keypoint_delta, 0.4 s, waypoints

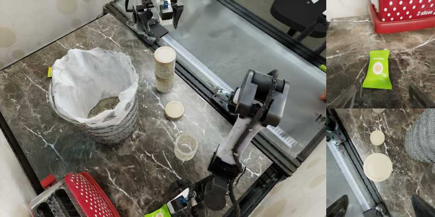R -8 490 552, 8 93 -36, -97 -1 -24, 93. L 27 758 24, -78 49 -37, -44 -2 90, 80. Camera 792, 0 89 45, 100 0 0

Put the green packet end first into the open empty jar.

R500500500504500501496500499 L492533483497497516488492502
